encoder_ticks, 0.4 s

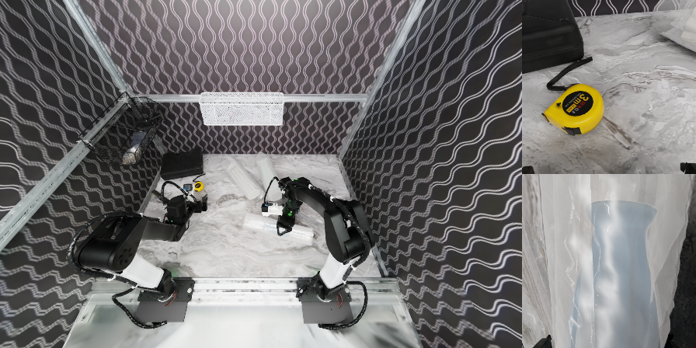R joints 21 102 70 -69 -22 -55, 230 -150 66, -30 28 -91, 90 -22 -37, 68. L joints -7 95 22 51 -3 0, 391 266 66, 92 -6 -40, -7 -100 -2, 94. Camera -55 -60 800, 63 0 -78, 0 -100 0
2288,3210,2840,1268,1802,1422,68,1967,3128,2294,2623,2014,2053,94

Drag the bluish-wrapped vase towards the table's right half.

2050,3086,2692,1193,1908,1030,65,1967,3128,2294,2623,2014,2053,94
